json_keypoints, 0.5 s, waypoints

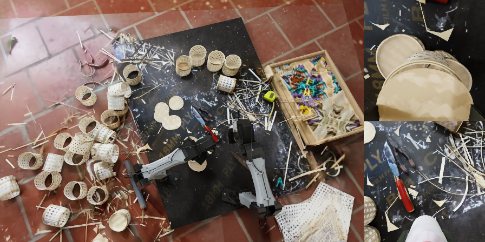R 305 -64 261, 49 27 -83, 48 -88 0, 32. L 157 84 213, 18 -6 -98, -40 -92 -2, 86. Camera -30 97 1423, 25 8 -96, 29 -96 0
{"right": {"points": [246.2, -96.2, 360.3, 291.9, -41.0, 260.6, 317.1, -86.8, 260.4]}, "left": {"points": [134.7, 91.5, 330.5, 135.6, 35.7, 211.8, 178.1, 133.2, 213.8]}}

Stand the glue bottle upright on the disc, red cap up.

{"right": {"points": [246.2, -96.3, 360.3, 294.7, -45.8, 260.6, 314.6, -82.0, 260.5]}, "left": {"points": [137.6, 89.2, 326.4, 135.6, 31.9, 207.0, 179.7, 135.1, 209.4]}}
